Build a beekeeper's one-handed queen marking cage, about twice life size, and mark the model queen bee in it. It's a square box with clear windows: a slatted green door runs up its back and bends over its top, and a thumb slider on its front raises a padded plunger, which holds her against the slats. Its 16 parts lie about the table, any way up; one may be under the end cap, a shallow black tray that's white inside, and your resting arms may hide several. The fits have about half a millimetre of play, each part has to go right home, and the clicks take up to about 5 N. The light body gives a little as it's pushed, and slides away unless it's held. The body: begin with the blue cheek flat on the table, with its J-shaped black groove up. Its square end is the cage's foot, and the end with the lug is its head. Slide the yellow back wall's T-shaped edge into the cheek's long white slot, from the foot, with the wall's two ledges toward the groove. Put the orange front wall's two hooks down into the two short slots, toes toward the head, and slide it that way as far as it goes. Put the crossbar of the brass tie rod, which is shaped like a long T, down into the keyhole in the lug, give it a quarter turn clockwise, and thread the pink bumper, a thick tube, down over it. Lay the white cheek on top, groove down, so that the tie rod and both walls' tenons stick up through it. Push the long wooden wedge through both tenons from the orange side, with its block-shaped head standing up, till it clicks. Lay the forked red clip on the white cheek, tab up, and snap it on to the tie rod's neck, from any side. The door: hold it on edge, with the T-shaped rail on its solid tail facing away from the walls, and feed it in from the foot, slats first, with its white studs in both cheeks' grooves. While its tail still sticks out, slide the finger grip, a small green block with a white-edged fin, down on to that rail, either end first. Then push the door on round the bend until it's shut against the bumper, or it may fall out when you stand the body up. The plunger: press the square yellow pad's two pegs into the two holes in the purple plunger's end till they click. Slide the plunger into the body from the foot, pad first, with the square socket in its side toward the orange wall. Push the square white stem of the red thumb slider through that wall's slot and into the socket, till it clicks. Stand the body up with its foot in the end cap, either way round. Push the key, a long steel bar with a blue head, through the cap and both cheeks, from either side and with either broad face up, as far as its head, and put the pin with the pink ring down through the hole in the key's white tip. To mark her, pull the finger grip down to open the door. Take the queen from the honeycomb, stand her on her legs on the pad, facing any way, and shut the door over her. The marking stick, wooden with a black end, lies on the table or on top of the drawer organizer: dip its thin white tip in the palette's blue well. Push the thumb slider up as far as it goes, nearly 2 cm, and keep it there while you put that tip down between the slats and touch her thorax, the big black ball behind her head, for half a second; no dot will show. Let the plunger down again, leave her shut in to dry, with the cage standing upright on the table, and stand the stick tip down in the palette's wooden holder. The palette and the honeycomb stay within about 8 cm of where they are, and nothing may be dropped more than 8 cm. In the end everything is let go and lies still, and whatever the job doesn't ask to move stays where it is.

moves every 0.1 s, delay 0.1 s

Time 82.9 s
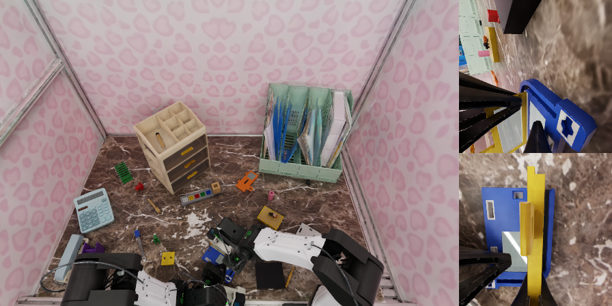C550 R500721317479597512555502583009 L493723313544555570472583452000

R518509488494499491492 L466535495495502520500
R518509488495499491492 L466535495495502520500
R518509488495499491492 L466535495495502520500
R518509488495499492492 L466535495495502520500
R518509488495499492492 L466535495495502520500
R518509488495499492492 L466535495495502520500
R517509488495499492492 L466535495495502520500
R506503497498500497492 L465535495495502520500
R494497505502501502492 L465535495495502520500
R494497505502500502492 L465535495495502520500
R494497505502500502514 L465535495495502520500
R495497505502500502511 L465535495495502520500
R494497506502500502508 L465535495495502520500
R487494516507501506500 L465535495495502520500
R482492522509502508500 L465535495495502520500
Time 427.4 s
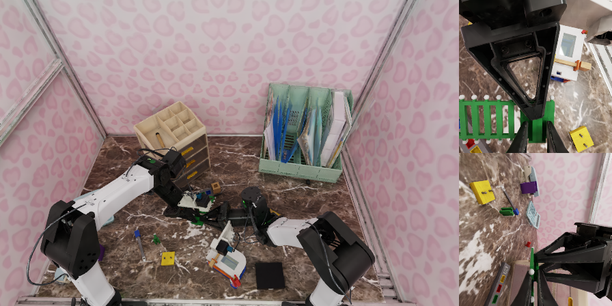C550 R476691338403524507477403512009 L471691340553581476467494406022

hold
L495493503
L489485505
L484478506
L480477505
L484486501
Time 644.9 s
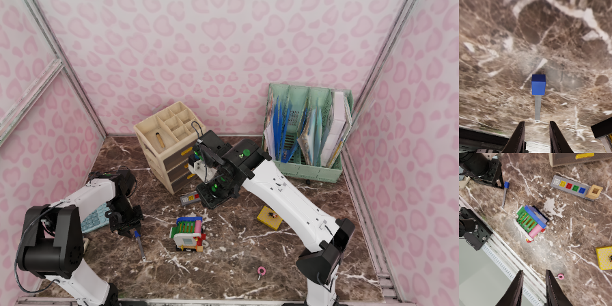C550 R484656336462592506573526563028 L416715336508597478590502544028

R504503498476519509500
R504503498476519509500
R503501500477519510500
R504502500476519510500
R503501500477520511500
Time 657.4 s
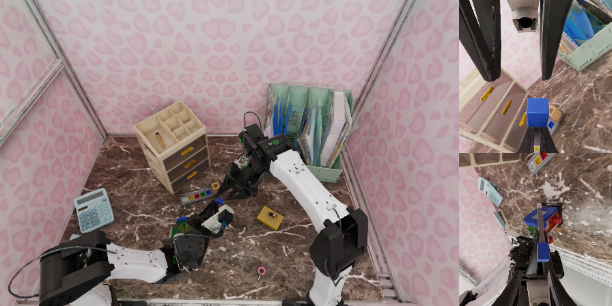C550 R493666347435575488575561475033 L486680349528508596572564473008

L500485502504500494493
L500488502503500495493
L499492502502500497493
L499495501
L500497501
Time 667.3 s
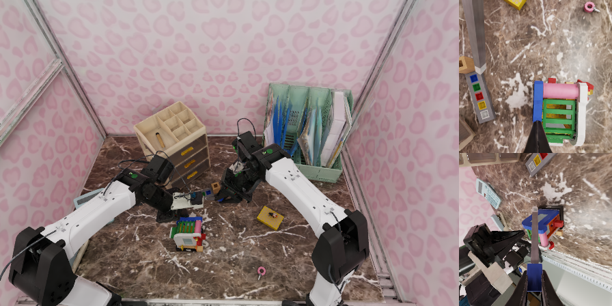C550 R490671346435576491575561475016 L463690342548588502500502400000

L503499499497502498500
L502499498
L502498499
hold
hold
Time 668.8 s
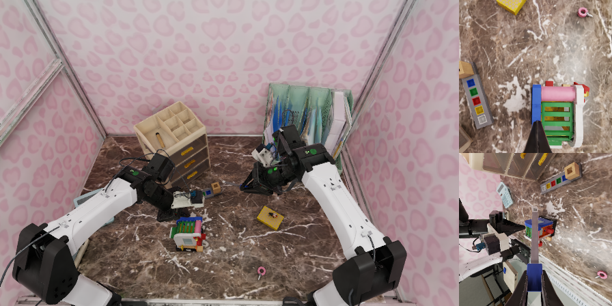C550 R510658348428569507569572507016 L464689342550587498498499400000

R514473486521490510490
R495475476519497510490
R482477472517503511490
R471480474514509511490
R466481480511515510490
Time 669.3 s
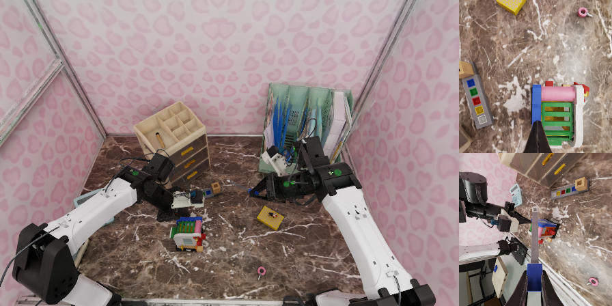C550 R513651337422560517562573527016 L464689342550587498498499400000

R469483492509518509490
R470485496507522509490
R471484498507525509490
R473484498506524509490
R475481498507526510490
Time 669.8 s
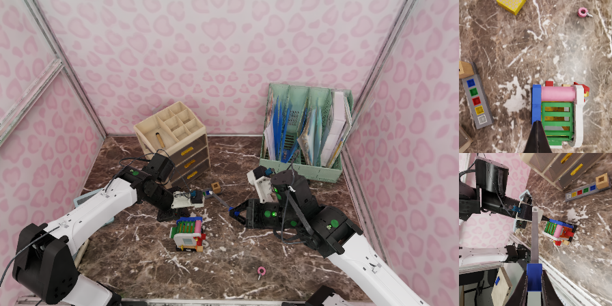C550 R499649323421553531561574527016 L464689342550587498498499400000

R474481499507528511490
R476482498507527511490
R477482498507529512490
R477481499508531512490
R477484498507528511490
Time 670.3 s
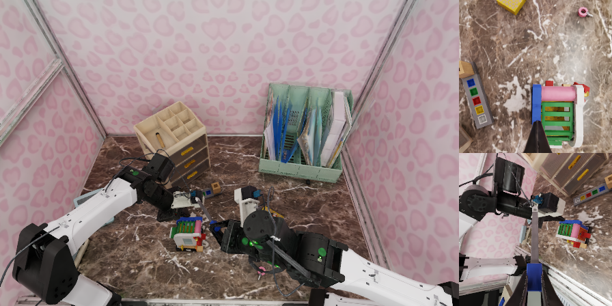C550 R488646313426546549561576522016 L464689342550587498498499400000

R477484497507529511490
R478479495507530513490
R479474493507527514490
R478472490507527515490
R479474489507528515490
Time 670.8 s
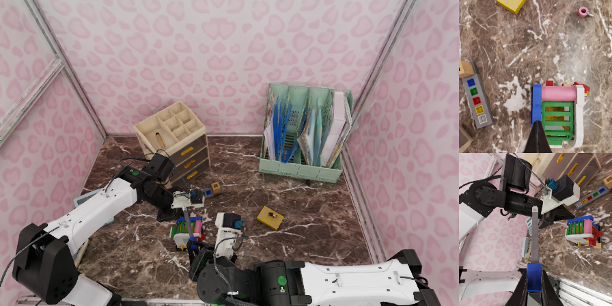C550 R476647304437539567563577514016 L464689342550587498498499400000

R481478488507525513490
R483493488507523508490
R486503489508522503490
R490517492508518497490
R495530495507513491490
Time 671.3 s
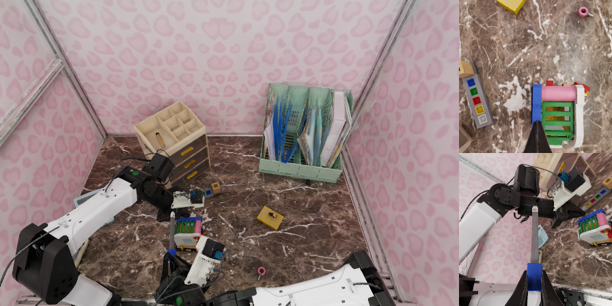C550 R464645296451530582559581506016 L464689342550587498498499400000

R503528501507509490490
R504528504506507489490
R502530504505505488490
R501535505505504486490
R500542504505503484490
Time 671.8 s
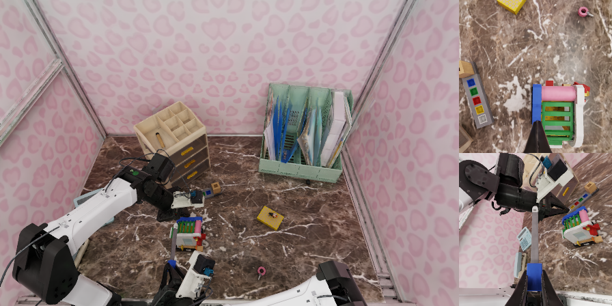C550 R463658294462534586570571503016 L464689342550587498498499400000

R500547504504502482490
R500548502503501481490
R500550502502501480490
R501550503502502480490
R501549504502502481490
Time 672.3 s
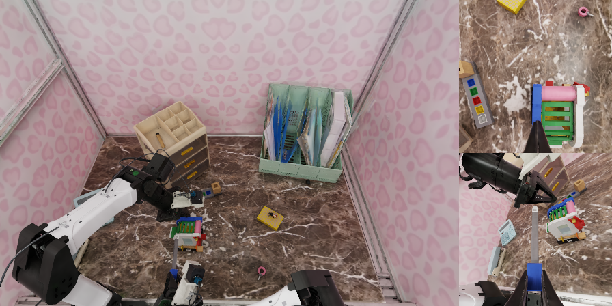C550 R462674293468540586583556504016 L464689342550587498498499400000

R502549505502503480490
R502548505502503480490
R502545505502503481490
R500544505502503482490
R500543505502503482490
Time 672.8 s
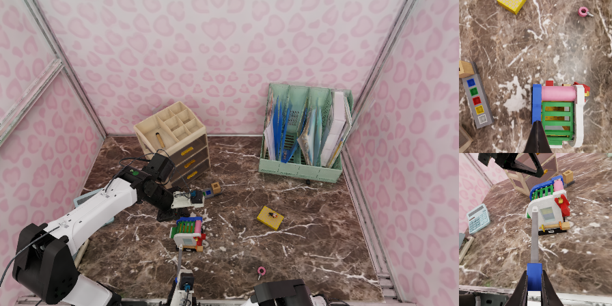C550 R462694293480547586594534503016 L464689342550587498498499400000

R500541505502503482490
R502542505502503481490
R503539505502503482490
R503535505503503483490
R504529506503503485490
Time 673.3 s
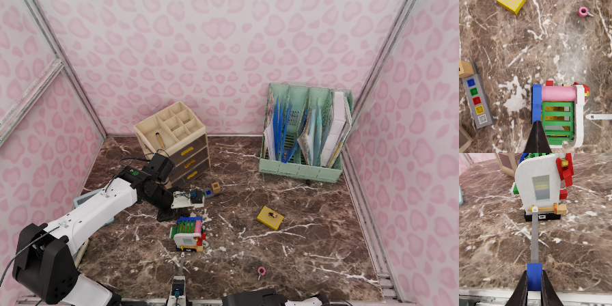C550 R460710293491551586599515501016 L464689342550587498498499400000

R505523508503503488490
R506518509503502490490
R506515510503502492490
R504514509503502493490
R504514509503501493490
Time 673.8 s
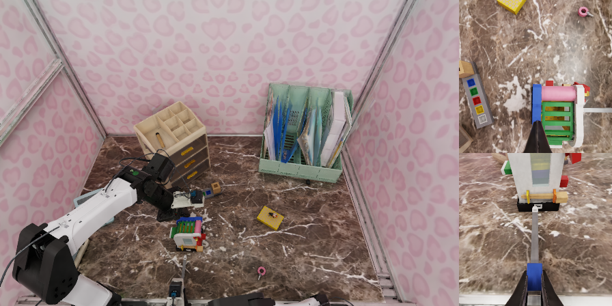C550 R460718293498552585600506499016 L464689342550587498498499400000

R503514509503501493490
R503513509504501494490
R503514508504501494490
R502512508503500494490
R502508507503500495490
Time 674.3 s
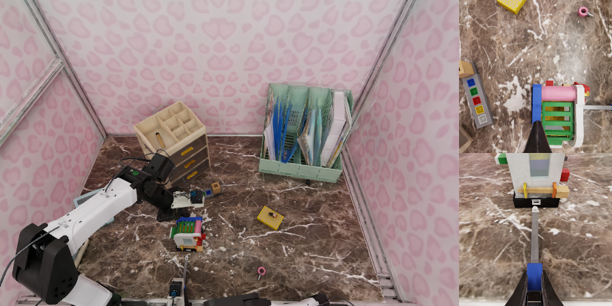C550 R461722294500552585600503498016 L464689342550587498498499400000

R502505507503500496490
R503505506503500495490
R503505506503500495490
R503504506504500495490
R503503506503500496490
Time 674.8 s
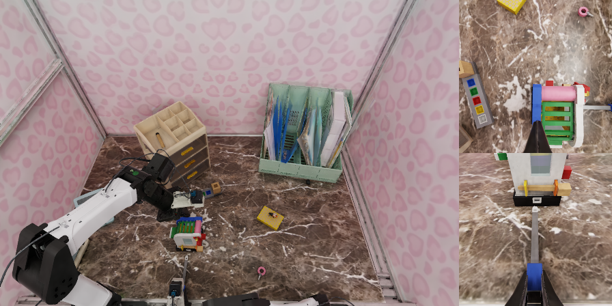C550 R460723295500552585600503498016 L464689342550587498498499400000

R503501505503500496490
R502497503503500498490
R501498502503500498490
R500498501
hold
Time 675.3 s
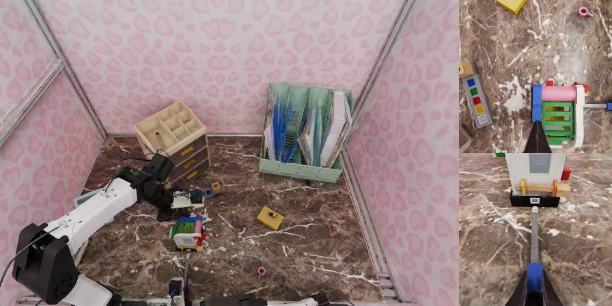C550 R461724296503550586600498498016 L464689342550587498498499400000

hold
hold
hold
hold
hold
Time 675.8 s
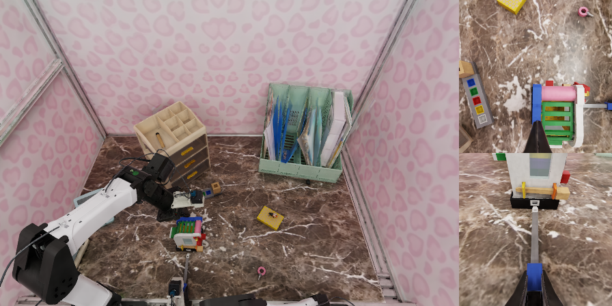C550 R461724296503549587600498498016 L464689342550587498498499400000

R499501501499500502490 L500505500
R499501504 L500510500
R499501503 L500514500500501501500
R500501503 L500519500
R501500503 L495522497498501504500
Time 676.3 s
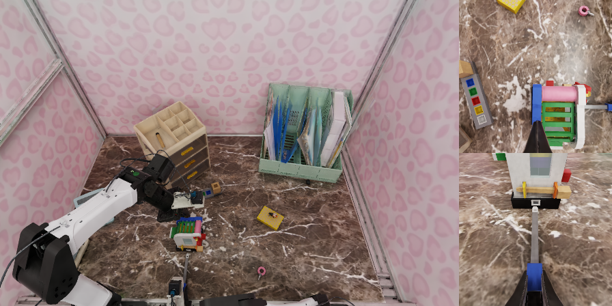C550 R461724296502550587600500497016 L464691342550587498498499400000

R501500502 L491523494497500506500
R501500502 L488523492496500508500
R502500502 L487522491496500508500
R501499502 L485525490495500510500
L486525490495500510500
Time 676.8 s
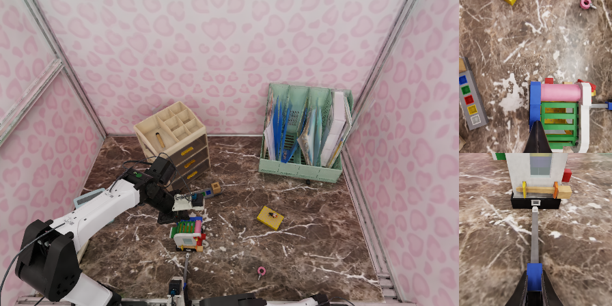C550 R461724297502549587600500498016 L463694341548588497498497400000

L485526489494500510500
R500499500498502502490 L483529488493500511500
R500499499498502502490 L481531486493500512500
R500499498 L480533485492500513500
R500499498 L478535484491499514500
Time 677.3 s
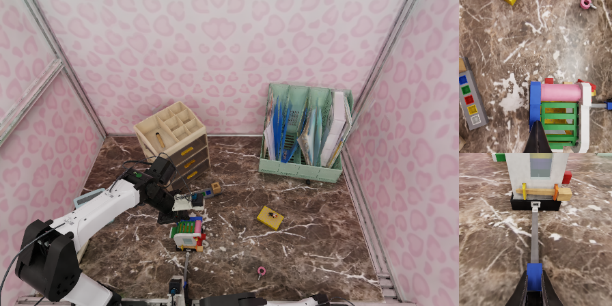C550 R461724298502549587600499498016 L463694341548588497498497400000

R500499498 L478536484491499515500
R500499498 L478536484491499515500
R499499498 L478535484491500515500
L478535484491500515500
L478535484491499515500
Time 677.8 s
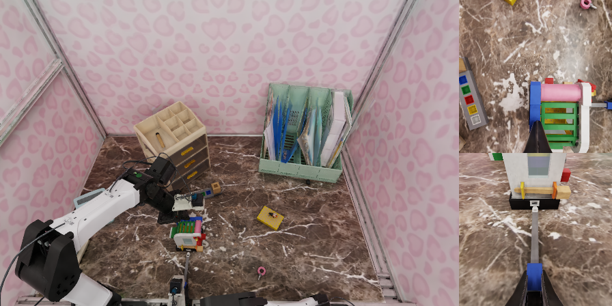C550 R461724297503550587600501497016 L463694341548588497498497400000

R499499499 L478536484491499515500
L478535484491499515500
L478536484491500515500
L478535484491500515500
L478535484491500515500
R499499501 L478535484491499515500
R500498502 L478535484491499515500
R500498503 L478536484491499515500
R500498503501499499490 L478535484491500514500
R500498505 L478535484491500515500
R500498507 L478535484491499515500
R500498508 L478535484491499515500
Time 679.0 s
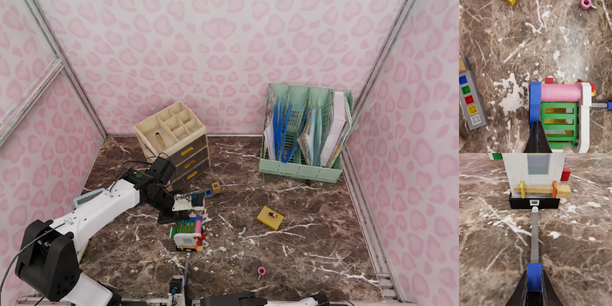C550 R461724297503550586600501496016 L463694341548588497498497400000

R499498508 L478535484491499515500
R500499507 L478536484491500515500
R500500506 L478535484491500515500
R501499508 L478535484491500514500
R501499511 L478535484491499515500
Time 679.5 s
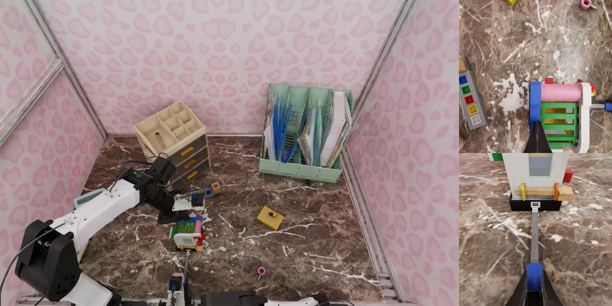C550 R461724299503551586600501496016 L463694341548588497498497400000

R501499513 L478535484491499515500
R501499511 L478535484491499515500
R501500510 L478536484491500515500
R501501507 L478535484491500515500
R501501506 L478535484491499515500
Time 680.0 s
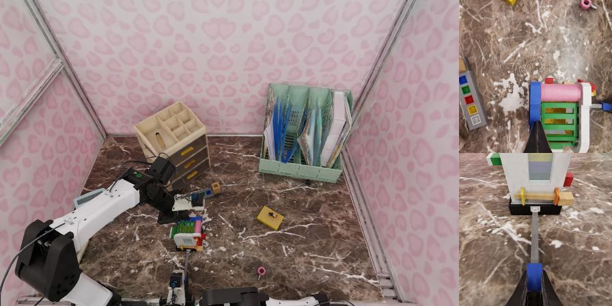C550 R461724301503551586600500496016 L463694341548588497498497400000

R500501506 L478535484491499515500
R500501505 L478535484491499515500
R500501505 L478535484491500515500
R500501502 L478535484491500515500
L478535484491500515500
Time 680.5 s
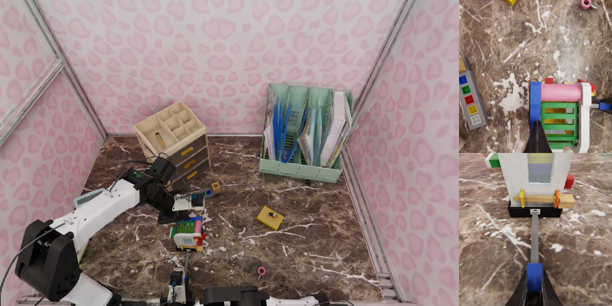C550 R461724302503550587600500497016 L463694341548588497498497400000

L478535484491499515500
L478535484491499515500
L478535484491499515500
R501498503 L478535484491500515500
R502497507501500499490 L478535484491500515500
R502497514 L478535484491500515500
R501497520 L478535484491499515500
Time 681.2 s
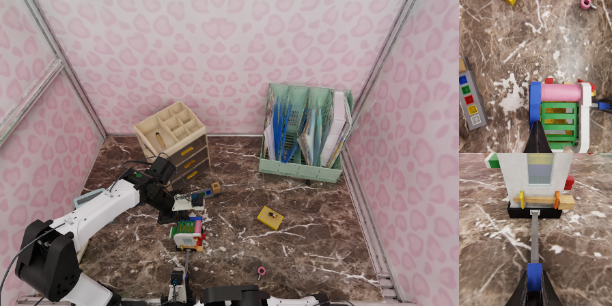C550 R461724303502550587600500497016 L463694341548588497498497400000

R501497524 L478535484491499515500
R501498526 L478535484491499515500
R501498526 L478535484491500515500
R501498526 L478535484491500515500
R501498525 L478535484491499515500
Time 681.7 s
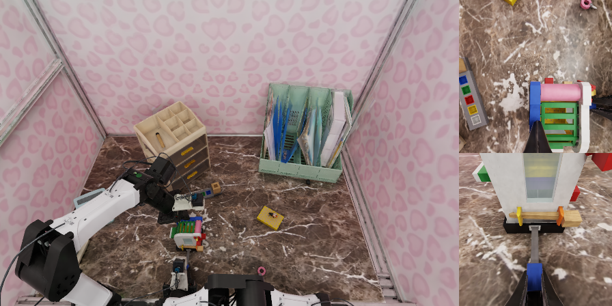C550 R462724311503550586600501497016 L464694341548588497498497400000

R501498523 L477535484491499515500
R501498518 L478535484491499515500
R501498516 L477535483491500515500
R501498515 L477536483491500515500
R501498514 L477535483491499515500
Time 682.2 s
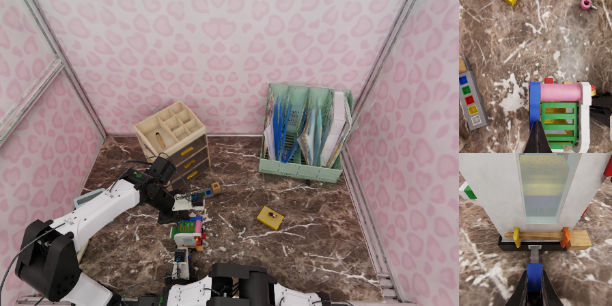C550 R462724318502550587600500497016 L464694341548588497498497400000

R500498514 L477535483491499515500
R500498512 L477535483491499515500
R500498511501501501490 L477535483491500515500
R500498512 L477535483491500515500
R500498511 L477535483491499515500
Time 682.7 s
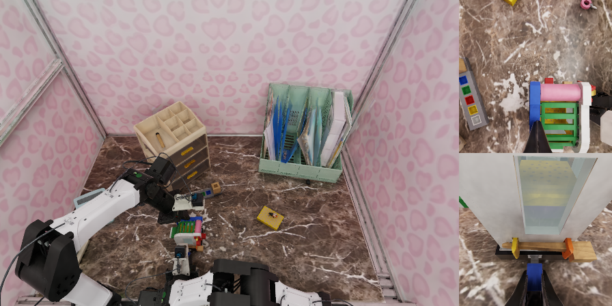C550 R462724321502550587600499498016 L464694341548588497498498400000

R500498509 L477535483491499515500
R500498505 L477535483491499515500
R500498504 L477536483491499515500
R500498504 L477535483491500515500
R500499503 L477535483491500515500
